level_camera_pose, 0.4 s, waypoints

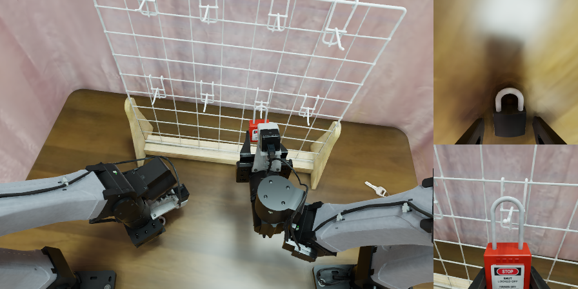R 87 523 342, -3 3 100, 100 -2 3, 41. L -157 704 210, 6 100 4, 53 0 -85, 53. Camera 720, 0 85 52, 100 0 0
R522631335497503600600498503041 L461676302506600504553500415053

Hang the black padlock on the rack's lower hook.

R522632338500503600600496500030 L461676303506600504553500415053
